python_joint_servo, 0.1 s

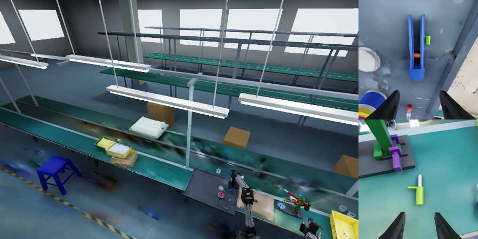R joints -31 50 10 -3 -9 -9, 232 -299 54, 70 -22 -68, -30 -95 0, 45. L joints 23 129 115 -70 2 16, 425 375 91, 9 1 -100, 12 -99 0, 61. Camera -861 589 1754, 80 25 -54, 30 -95 0
right.servo_j([-0.537, 0.872, 0.179, -0.059, -0.152, -0.165])
right.gripper.move(0.045)
left.servo_j([0.398, 2.245, 2.003, -1.230, 0.043, 0.278])
left.gripper.move(0.061)

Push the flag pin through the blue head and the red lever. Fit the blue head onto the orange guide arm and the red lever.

right.servo_j([-0.545, 0.918, 0.177, -0.046, -0.154, -0.162])
right.gripper.move(0.046)
left.servo_j([0.404, 2.263, 1.980, -1.190, 0.038, 0.293])
